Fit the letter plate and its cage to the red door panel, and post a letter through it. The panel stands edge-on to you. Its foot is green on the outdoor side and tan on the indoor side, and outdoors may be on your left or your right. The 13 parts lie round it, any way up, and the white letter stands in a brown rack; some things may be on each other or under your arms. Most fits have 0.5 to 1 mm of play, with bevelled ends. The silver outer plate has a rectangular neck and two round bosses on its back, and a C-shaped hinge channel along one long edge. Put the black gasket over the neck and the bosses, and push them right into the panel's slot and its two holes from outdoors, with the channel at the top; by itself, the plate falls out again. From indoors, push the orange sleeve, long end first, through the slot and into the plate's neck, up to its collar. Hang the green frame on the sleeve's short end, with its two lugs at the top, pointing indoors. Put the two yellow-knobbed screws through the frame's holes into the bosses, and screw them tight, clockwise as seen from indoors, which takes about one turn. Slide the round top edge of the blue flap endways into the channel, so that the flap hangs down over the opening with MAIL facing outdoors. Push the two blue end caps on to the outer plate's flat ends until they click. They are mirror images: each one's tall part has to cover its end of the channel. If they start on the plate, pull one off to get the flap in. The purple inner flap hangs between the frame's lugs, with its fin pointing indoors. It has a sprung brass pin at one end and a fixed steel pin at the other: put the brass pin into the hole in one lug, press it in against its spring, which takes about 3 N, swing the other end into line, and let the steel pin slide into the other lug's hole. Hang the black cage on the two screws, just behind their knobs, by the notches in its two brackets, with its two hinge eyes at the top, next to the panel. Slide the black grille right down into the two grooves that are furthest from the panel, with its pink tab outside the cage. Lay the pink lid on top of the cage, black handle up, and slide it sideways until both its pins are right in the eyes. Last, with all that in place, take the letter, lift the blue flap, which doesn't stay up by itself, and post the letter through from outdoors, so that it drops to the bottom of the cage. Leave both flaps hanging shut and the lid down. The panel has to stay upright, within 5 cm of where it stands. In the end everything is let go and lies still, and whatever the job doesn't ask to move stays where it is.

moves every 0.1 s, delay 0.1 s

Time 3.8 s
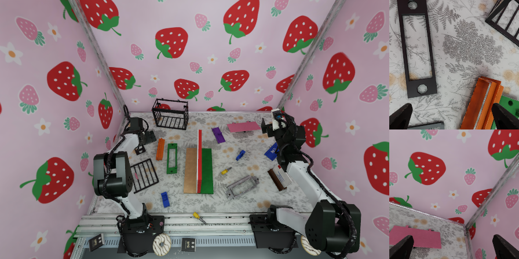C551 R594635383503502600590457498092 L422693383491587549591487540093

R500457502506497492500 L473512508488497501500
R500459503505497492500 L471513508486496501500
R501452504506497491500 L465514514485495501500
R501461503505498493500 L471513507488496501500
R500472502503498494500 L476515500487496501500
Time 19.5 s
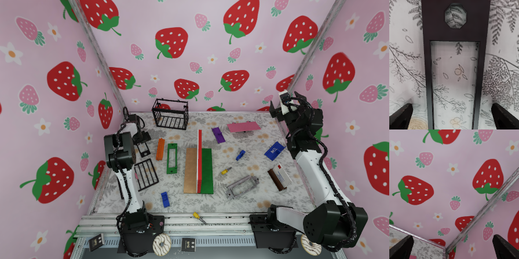C551 R595610386498490599582444496092 L408715391488597522586499551092

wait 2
L501501501500500500460
L501500501500500500460
L501500501500500499460
L502500500500500499460
L502500501500500499460
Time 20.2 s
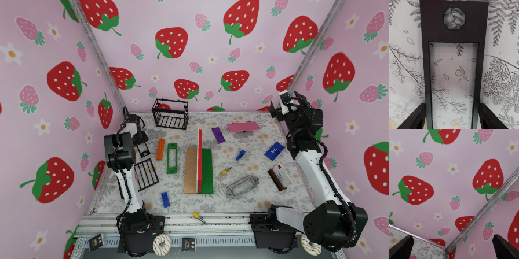C551 R595610386498490599582444496092 L408715392487597522586500551060

L502500501500500499460
L502493500
L502485500
L502478500
L502471500
L502472502
L501475502
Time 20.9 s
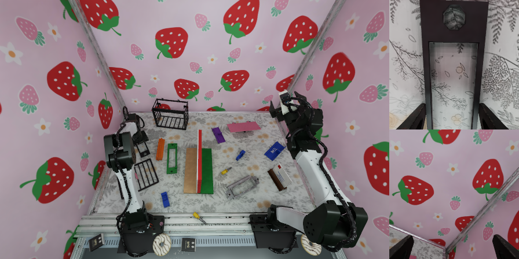C551 R595610386498490599582444496092 L408714391488597520586500551060

L502478502
L501479503
L501479504503500500490
L501479505503500500490
L501479505504500500490
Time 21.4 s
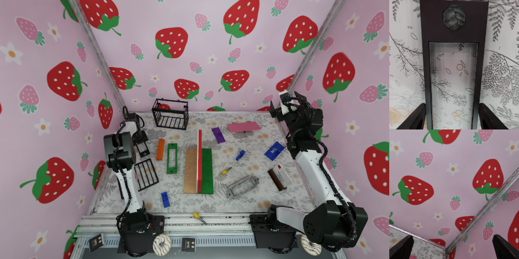C551 R595610386498490599582444496092 L408714390488598519586501551060

L501479505504500500490
L501479505504500500490
L501479505504500500490
L501479505504500500490
L501479505504500500490
L501479505504500500490
L501479505504500500490
L500481505504500500490
L500487504
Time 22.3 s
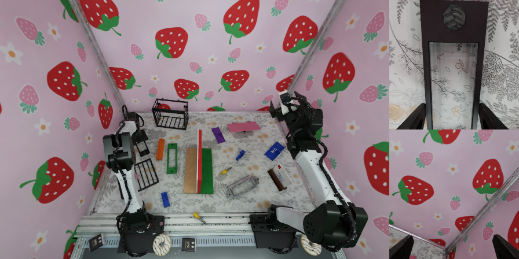C551 R595610386498490599582444496092 L408709391488597521586499551060

L501496501
L501503499
L501504499
L500504499
L500504499
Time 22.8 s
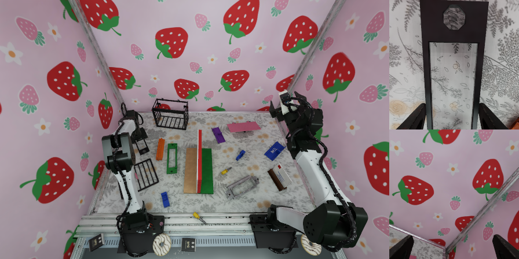C551 R595610386498490599582444496092 L409707392488597523586499551060

L500504499
L500504499
L500504499
L500504499
L503495496498497500490
L506486493496494500490
L517470487494491501490
L526455483493488502490
L541449479492491505490
L550448477491494506490
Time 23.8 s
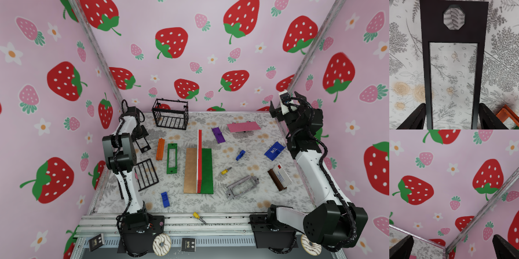C551 R595610386498490599582444496092 L413699390487598518582500557060

L554455475492498508490
L553461474492501509490
L551465475495504510490
L550463479498506510490
L550461482502509510490
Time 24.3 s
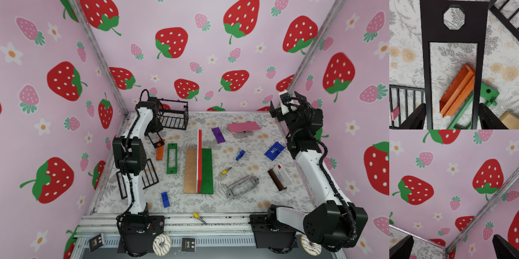C551 R595610386498490599582444496092 L438681386482597516585507553060

L550459485504511509490
L549459485507512508490
L548460485508513507490
L548461484509514506490
L549460485511515505490
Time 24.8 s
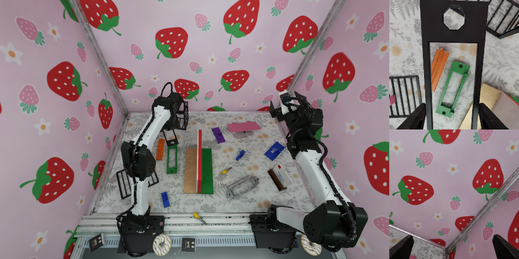C551 R595610386498490599582444496092 L462665382481594529593508536060

L550460484511516503490
L550461483512517503490
L543467484511515502490
L537473485509514502490
L533477487508513502490
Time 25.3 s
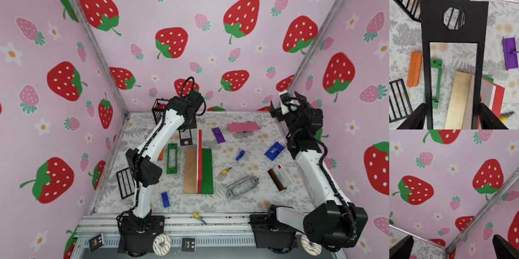C551 R595610386498490599582444496092 L485650375491589545599502514060

L522483493507509502490
L523488492506510503490
L528490490506512503490
L537486487507514502490
L530487491507511501490
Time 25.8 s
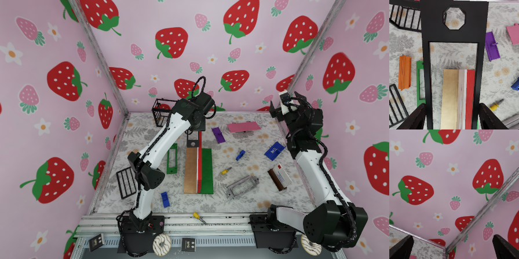C551 R595610386498490599582444496092 L497645370499586551600501499060

L530490493506511501490
L532498492505512502490
L540499490505515502490
L535503493504512502490
L538506493504513502490
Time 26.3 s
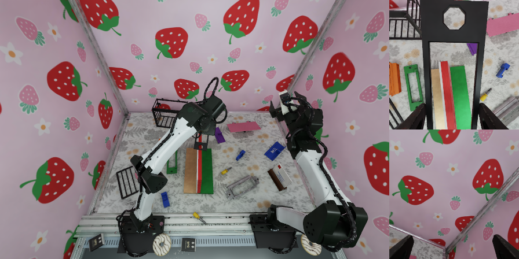C551 R595610386498490599582444496092 L509640363510583554599500483060

L541513493502513503490
L547518491502515504490
L541518494501513503490
L540521491500513504490
L540522490500513503490
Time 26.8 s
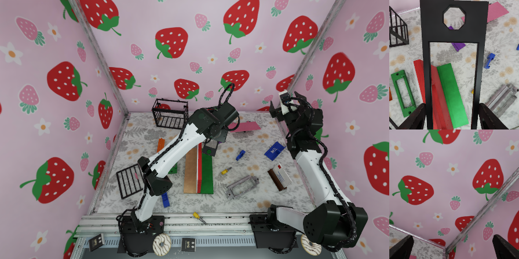C551 R595610386498490599582444496092 L521641357517583553594502467060

L545525487500515504490
L539523490500512503490
L539528488500513504490
L539529488500513504490
L542533484499514505490
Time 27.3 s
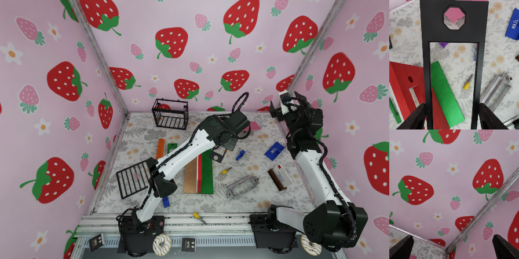C551 R595610386498490599582444496092 L532646351522584550588505453060

L536532488499511505490
L536537486498512506490
L534535486499512505490
L537536482499513505490
L531534485499511505490
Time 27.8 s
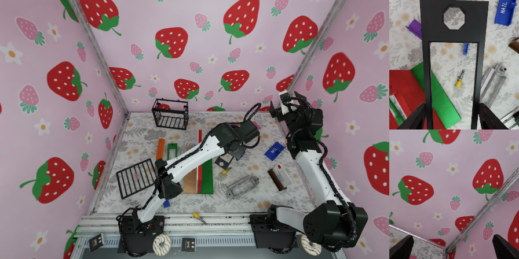C551 R595610386498490599582444496092 L541653345524586545581508442060

L531541483498511506490
L530543483498512507490
L531548479497513508490
L527543483498511507490
L525545481497511508490
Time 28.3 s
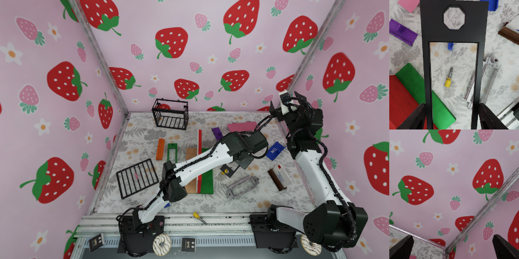C551 R595610386498490599582444496092 L550662338525589539572510431060

L523545480498511508490
L525550477497512508490
L522544481498510507490
L520547479497510508490
L518550479497511509490
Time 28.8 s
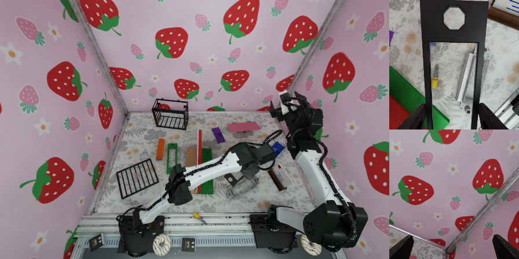C551 R595610386498490599582444496092 L557674329523592532562512422060

L518554475497512510490
L515547479498510508490
L512546480498509508490
L509544484498508507490
L509544485498507507490
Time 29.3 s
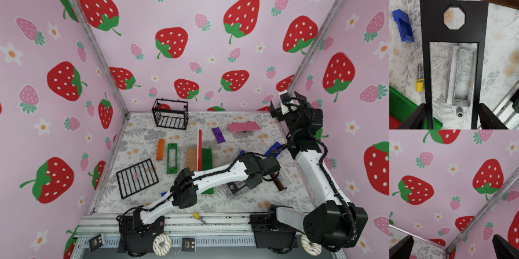C551 R595610386498490599582444496092 L561683323520594528553513416060

L508545486498507507490
L507543486499506507490
L505536489499505506490
L504532493499504505490
L502532496499503504490
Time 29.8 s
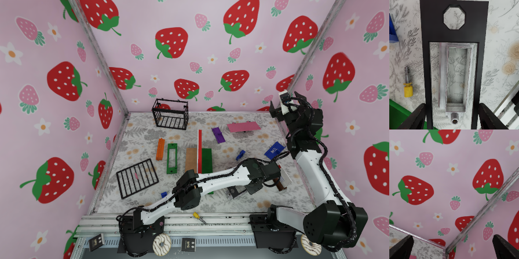C551 R595610386498490599582444496092 L563690319518595525548514413060

L501534498500502504490
L500534498500502504490
L502527499500502503490
L503524499
L503521499
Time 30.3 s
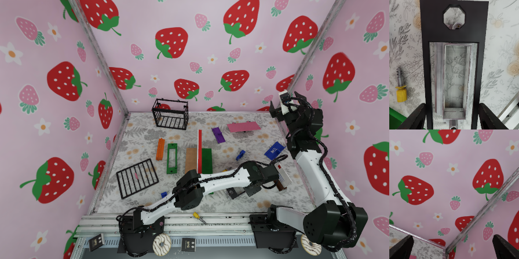C551 R595610386498490599582444496092 L563695319517595525547514413060

L501521498
L500520497500502503490
L500520497500502503490
L499519497500502503490
L500517498500501503490
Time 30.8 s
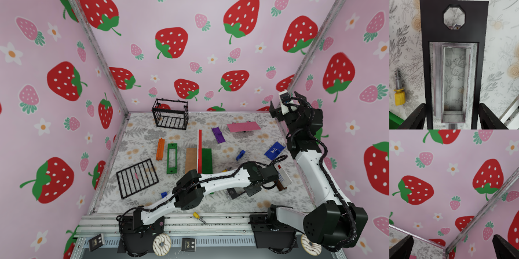C551 R595610386498490599582444496092 L563697319518595525546514413060

L500516497500501503490
L500515497
L500515498
L500515498
L500515498
L500515497
L500515498
L500515499
L499515499
L500515499
L500515499
L500515499
L500515499
L500515499
L499513499
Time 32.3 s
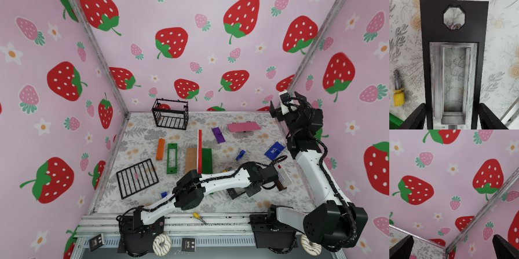C551 R595610386498490599582444496092 L563698319517595525546514412060

L499509499
L499504499
L499503499
L499503499
L499503499
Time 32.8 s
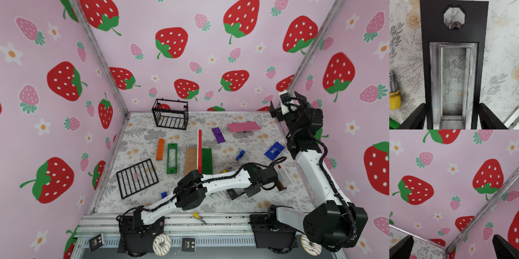C551 R595610386498490599582444496092 L564700319516596524546515412060

L499507499
L499510499500502502490
L499512499
L498514499
L497514499
L497513499
L498512500
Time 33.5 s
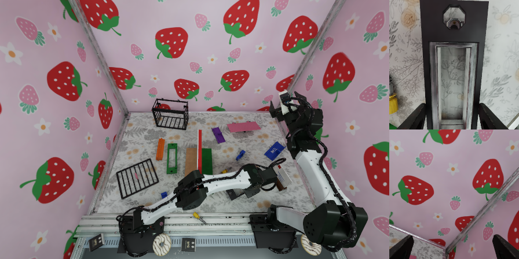C551 R595610386498490599582444496092 L563703319515596524545515412060

L499508500
L500505500
L500503500
L499503500
L498503500
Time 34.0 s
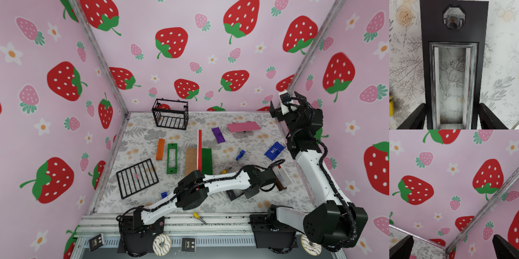C551 R595610386498490599582444496092 L563705319516596524544515412060

L498503500
L498503500
L498503499
L498503499
L498503500
L498503500
L498503500
L498503499
L498503499
L498503499
L498503500
L498503500
L498503500
L498503499
L498503499
L498503500
L498503500
L498503500
L498503499
L498503499
L498504500
L498504501
L498504501
L498503500
L499503500
L499502499
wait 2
L499502500
L499502501
L499502501
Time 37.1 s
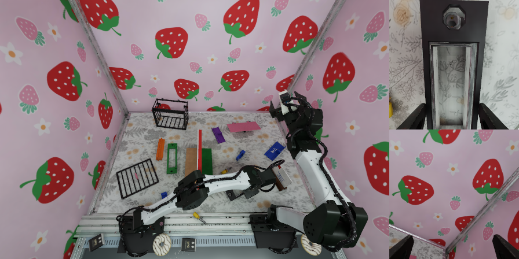C551 R595610386498490599582444496092 L563706319515596524544515411060

hold
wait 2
L499501500
L499500501500499500490
hold
hold
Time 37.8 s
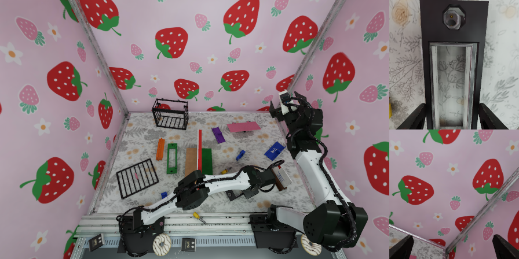C551 R595610386498490599582444496092 L563707319515596524544515411060

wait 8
L499500501
L499502501
L499503501
L499503502
L499503501
L500503501
L500503501
L500503501
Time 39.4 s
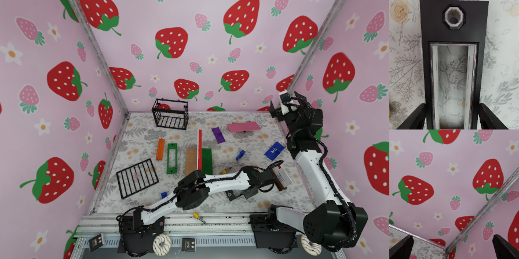C551 R595610386498490599582444496092 L563708319515596524545516412060

L500504501
L500505501
L500507501
L500508502
L500507502
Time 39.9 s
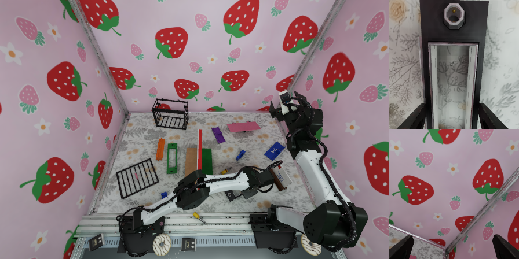C551 R595610386498490599582444496092 L563710319515596524545516412060

L500505502
L500503501
L500502501
hold
hold
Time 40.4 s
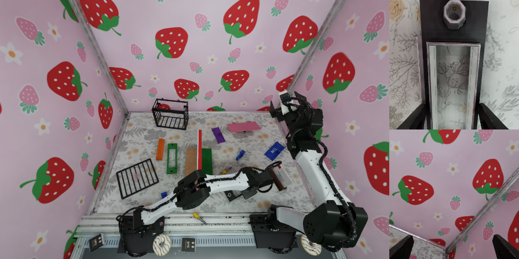C551 R595610386498490599582444496092 L563711320515596525545516412060

hold
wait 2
L500501500500500500516
L500501500500500500516
L500501500500500500514
hold
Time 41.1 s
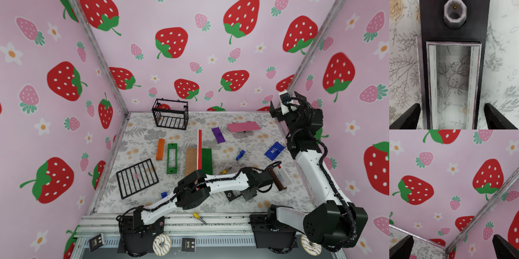C551 R595610386498490599582444496092 L562711320515596524545516412074

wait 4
L500497499501501499500
L501495499502501499500
L501494499
L502490499
L502491499
